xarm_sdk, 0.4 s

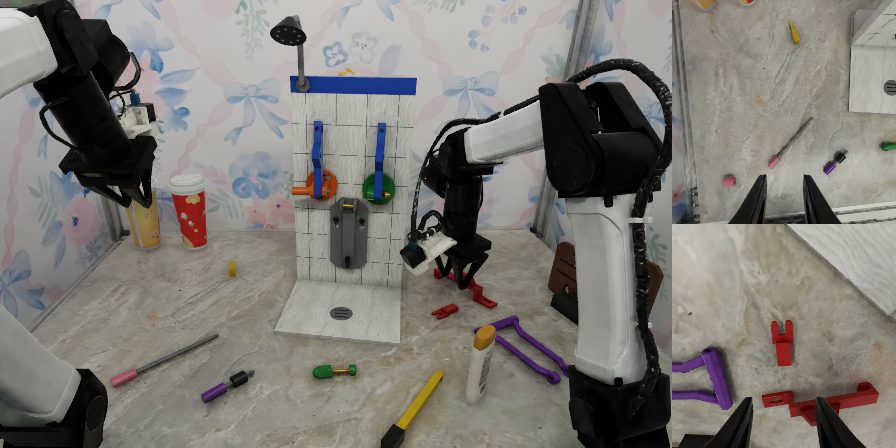R 361 -223 81, 4 -4 -100, 91 42 2, 45. L 253 289 278, 46 -5 -89, -12 -99 0, 25. Camera -317 18 484, 92 -2 -40, -2 -100 1
right.set_servo_cartesian([361.2, -222.8, 81.1, 178.8, 3.0, 114.6])
right.set_gripper_position(419)
left.set_servo_cartesian([253.3, 289.1, 277.9, -179.9, -27.4, -6.7])
left.set_gripper_position(235)

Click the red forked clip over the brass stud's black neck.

right.set_servo_cartesian([360.3, -221.5, 67.5, 179.9, 0.1, 119.0])
right.set_gripper_position(425)
left.set_servo_cartesian([253.0, 289.1, 277.7, -180.0, -27.4, -6.6])
left.set_gripper_position(228)
